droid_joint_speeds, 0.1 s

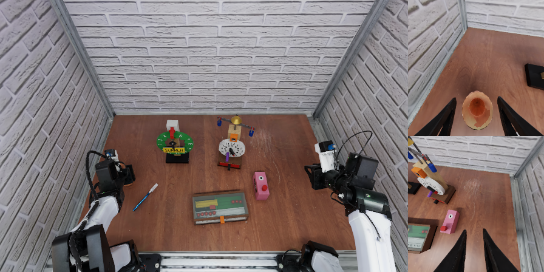R joints -16 48 50 -44 -22 -19, 269 -321 241, 76 15 -63, 20 -98 0, 28. L joints 17 69 26 7 1 0, 332 399 111, 78 22 -59, 28 -96 1, 68. Camera -108 50 896, 62 0 -79, 0 -100 0

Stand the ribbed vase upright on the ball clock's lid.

[0.00, 0.00, 0.00, 0.00, 0.00, 0.00, 0.70, -0.03, 0.02, 0.03, -0.02, -0.05, -0.05, 0.39]
